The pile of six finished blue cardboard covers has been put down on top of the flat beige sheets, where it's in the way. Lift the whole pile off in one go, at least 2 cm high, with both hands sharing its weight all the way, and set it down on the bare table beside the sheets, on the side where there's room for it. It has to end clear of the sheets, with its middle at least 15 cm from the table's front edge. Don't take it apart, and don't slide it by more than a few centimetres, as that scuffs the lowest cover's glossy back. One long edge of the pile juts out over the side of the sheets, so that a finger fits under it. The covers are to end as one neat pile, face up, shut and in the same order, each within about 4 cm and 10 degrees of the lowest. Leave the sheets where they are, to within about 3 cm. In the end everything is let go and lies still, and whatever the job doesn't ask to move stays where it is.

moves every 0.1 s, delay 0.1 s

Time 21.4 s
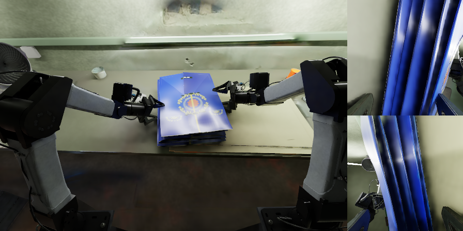C549 R544620385412531536528595488091 L481624369577552538547414522078

L500501498
L501501498
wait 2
L500502499
L499503499
L498504499499500500494
L497505499499500500494
L498505499
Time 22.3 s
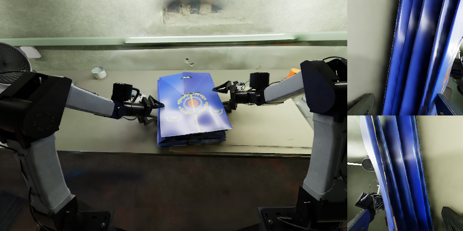C549 R544620385412531537528595488091 L481624369577552537547415522075

L498505498
L498505498
L498505498
L498505499
L499505498
L499505498
L500505498
L500504498
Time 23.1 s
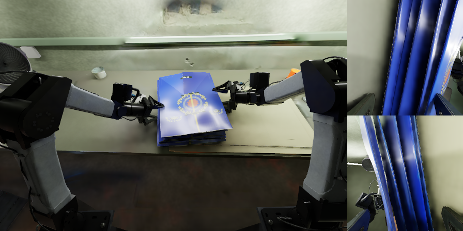C549 R544620385412531537528595488091 L481624368577552537547415522074

L500504498
L500504498
L500503498
L500503499
L501503499
L501503499
L500503499
L500503500
L500503500
L500503500
L500502500
L500502500
L499502501
L499502501
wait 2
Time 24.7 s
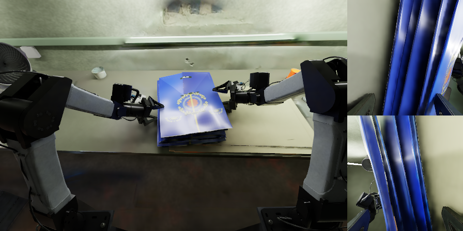C549 R544620385412531537528595488091 L481624368577552537547414522074

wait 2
R498502500
R496503500500498500500 L499502501
R495504500 L499502501501499500494
R495505500 L498503501500499500494
R495508498 L498503500
R495508498 L498503500
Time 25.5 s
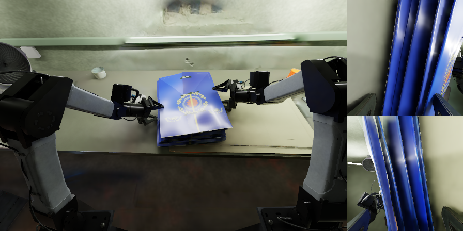C549 R543619385412530537528595490091 L481624368578551537546414521070

R496509498 L499503500
R496509497 L499503500
R497510497 L499503500
R497510497 L499503500
R498509498 L499503500
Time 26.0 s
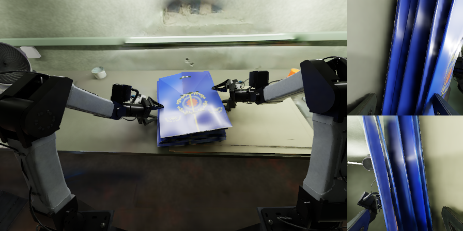C549 R543619385412530536528595490091 L480624368578551536546414521069

R499509498 L499503500
R499509498 L499503500
R500507498 L499503500
R500504499 L499503500
L499503500
